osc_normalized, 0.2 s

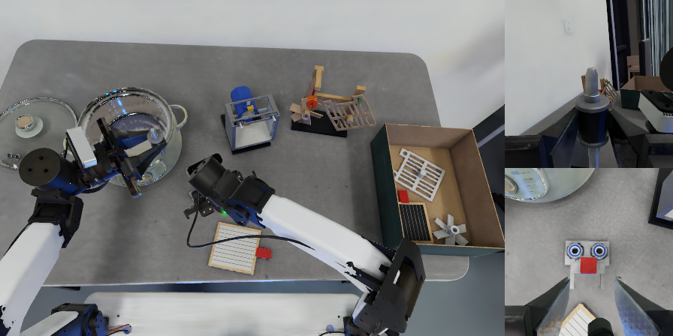R 289 39 138, 43 25 -87, 50 -86 0, 39. L 329 141 301, 49 -87 6, -86 -50 -12, 26. Camera 15 -4 852, 42 -6 -90, -1 -100 6

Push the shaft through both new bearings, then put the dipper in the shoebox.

[0.001, 0.001, 0.002, 0.000, 0.000, 0.000, 0.08, 0.000, 0.000, 0.000, 0.000, 0.000, 0.000, 1.00]
